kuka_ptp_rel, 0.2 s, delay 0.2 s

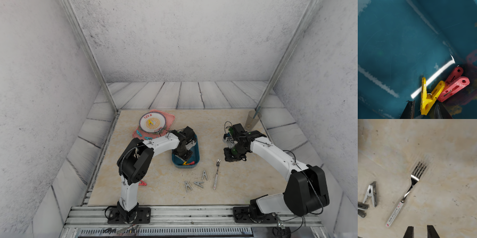R joints 17 81 59 -60 -8 6, 245 -204 120, 11 18 -98, 19 -97 -16, 16. L joints -41 113 78 -46 7 -1, 287 26 56, 6 -21 -98, -66 -74 12, 20. Camera -139 59 879, 67 0 -74, 0 -100 -1

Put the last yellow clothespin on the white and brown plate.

R: GRIP(15.0)
L: PTP_REL {A1 -0.01, A2 1.53, A3 -0.81, A4 2.20, A5 -0.01, A6 -0.05}
L: GRIP(20.0)
